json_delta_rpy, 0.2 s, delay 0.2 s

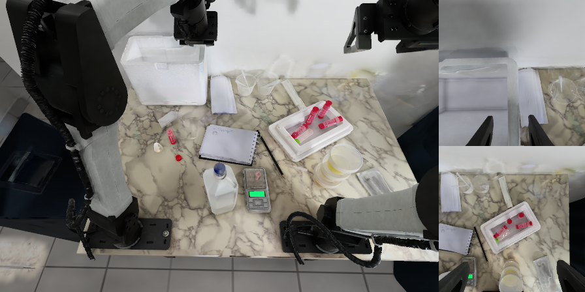R 282 -269 313, 47 1 -88, 2 -100 0, 94. L 465 75 202, 53 -1 -85, -2 -100 0, 39. Camera -83 6 560, 52 2 -86, 2 -100 -1

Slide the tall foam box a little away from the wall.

{"left": {"position": {"x": -0.7, "y": 0.3, "z": -9.8}, "rotation": {"roll": 0.5, "pitch": 1.0, "yaw": 0.5}}}
